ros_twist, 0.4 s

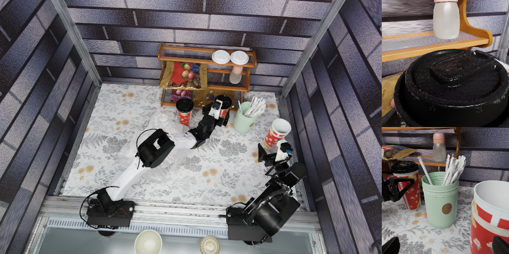R 285 -385 173, 96 25 -8, 26 -97 0, 94. L 507 -169 132, 91 -42 -3, -42 -91 0, 94. Camera -161 -34 1002, 53 1 -85, 6 -100 2

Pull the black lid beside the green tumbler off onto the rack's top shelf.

right_twist: {linear: {x: 0.026, y: 0.110, z: 0.066}, angular: {x: 0.02, y: -0.05, z: 0.45}}
right_gripper: {position: 0.095}
left_twist: {linear: {x: 0.000, y: -0.001, z: 0.001}, angular: {x: 0.00, y: 0.00, z: 0.00}}
left_gripper: {position: 0.094}
